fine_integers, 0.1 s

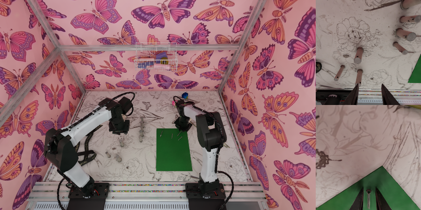R 356 -217 15, -1 0 -100, -64 -77 0, 18. L 263 142 151, -1 -1 -100, 4 -100 1, 34. Camera -126 -62 882, 63 1 -78, 0 -100 -1
35589,-21685,1498,29544,-10626,-76,1794,26346,14220,15062,31266,562,-116,3419

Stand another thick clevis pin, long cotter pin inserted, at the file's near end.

35676,-21664,1178,29565,-10589,-51,1806,25856,15902,15374,31140,-3671,157,3488
